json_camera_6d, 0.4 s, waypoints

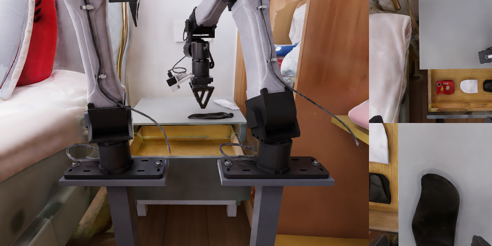R 57 -73 785, 3 94 33, -9 -33 94, 77. L -181 -279 628, 5 66 75, 100 0 -7, 92. Camera 594, -3 -94 -35
{"right": {"position": [0.057, -0.073, 0.785], "rotation": [-0.995, 0.059, -0.077, -0.092, -0.330, 0.939], "gripper": 0.077}, "left": {"position": [-0.181, -0.279, 0.628], "rotation": [0.043, -0.750, 0.660, 0.998, -0.001, -0.066], "gripper": 0.092}}

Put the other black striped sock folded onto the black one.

{"right": {"position": [0.054, -0.043, 0.800], "rotation": [-0.995, 0.059, -0.076, -0.092, -0.344, 0.934], "gripper": 0.078}, "left": {"position": [-0.181, -0.279, 0.628], "rotation": [0.043, -0.750, 0.660, 0.998, -0.001, -0.067], "gripper": 0.092}}
